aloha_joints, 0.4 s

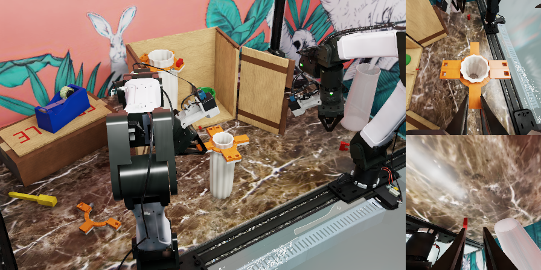R joints 1 72 47 -67 11 -46, 172 -328 74, -6 -17 -98, 74 -67 7, 32. L joints -23 73 59 -64 42 71, 174 103 170, -13 -68 -72, -99 17 2, 20. Camera -474 480 797, 67 -40 -62, -51 -86 0
[-0.402, 1.281, 1.035, -1.111, 0.729, 1.242, 0.20, 0.018, 1.262, 0.813, -1.176, 0.184, -0.810, 0.33]

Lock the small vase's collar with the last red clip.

[-0.402, 1.281, 1.035, -1.111, 0.729, 1.242, 0.08, 0.016, 1.334, 0.776, -1.232, 0.245, -0.784, 0.33]
